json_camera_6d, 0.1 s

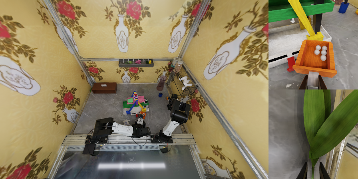R 453 230 948, 37 50 78, 92 -29 -25, 21. L 71 304 812, 23 -33 91, 97 16 -19, 16. Camera 893, -1 -65 -76
{"right": {"position": [0.453, 0.230, 0.948], "rotation": [-0.101, -0.815, 0.570, 0.923, -0.290, -0.251], "gripper": 0.021}, "left": {"position": [0.071, 0.304, 0.812], "rotation": [0.081, -0.929, -0.361, 0.969, 0.158, -0.188], "gripper": 0.016}}

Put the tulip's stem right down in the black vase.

{"right": {"position": [0.453, 0.229, 0.948], "rotation": [-0.101, -0.816, 0.569, 0.923, -0.290, -0.253], "gripper": 0.020}, "left": {"position": [0.038, 0.294, 0.805], "rotation": [-0.002, -0.918, -0.397, 1.000, -0.013, 0.025], "gripper": 0.000}}
